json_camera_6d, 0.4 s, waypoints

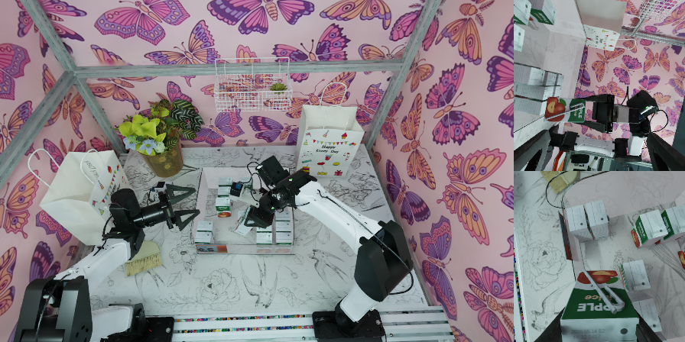R -22 140 824, -56 48 68, 24 -69 68, 49. L -189 92 801, 91 -27 32, 1 -75 -66, 92. Camera 919, -1 -62 -78
{"right": {"position": [-0.022, 0.140, 0.824], "rotation": [-0.793, -0.546, -0.270, 0.241, -0.688, 0.684], "gripper": 0.049}, "left": {"position": [-0.189, 0.092, 0.801], "rotation": [-0.421, -0.605, 0.676, 0.008, -0.748, -0.664], "gripper": 0.092}}

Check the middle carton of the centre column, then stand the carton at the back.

{"right": {"position": [-0.041, 0.118, 0.799], "rotation": [-0.385, -0.024, -0.923, -0.258, -0.957, 0.133], "gripper": 0.039}, "left": {"position": [-0.166, 0.091, 0.802], "rotation": [-0.411, -0.601, 0.686, 0.002, -0.753, -0.658], "gripper": 0.092}}
